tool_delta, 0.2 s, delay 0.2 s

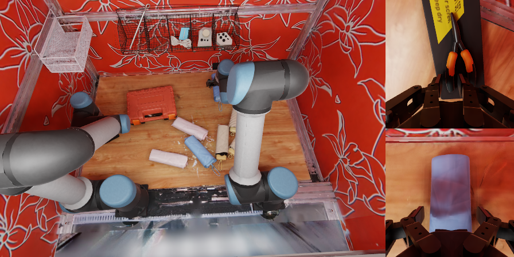R 139 1006 813, -2 93 37, 100 1 5, 85. L -447 984 500, 0 100 0, -40 0 92, 26. Camera 1033, -1 88 47, 100 1 0

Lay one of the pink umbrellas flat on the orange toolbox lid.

R499500482500500500501 L500499484500500500504
